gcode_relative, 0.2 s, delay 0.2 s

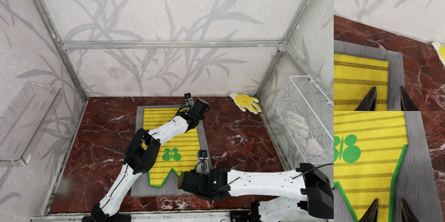R 164 -73 127, 63 4 -78, -3 -100 -7, 33. L 506 -98 132, 79 -18 -58, 4 -94 34, 33. Camera -145 65 897, 65 -2 -76, -2 -100 0

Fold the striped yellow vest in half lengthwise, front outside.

T1 G91 G1 X-0.1 Y0.0 Z-3.0 A0.0 B0.0 C0.0 S32.1
T2 G91 G1 X0.1 Y0.2 Z-2.9 A0.0 B0.0 C0.0 S31.9
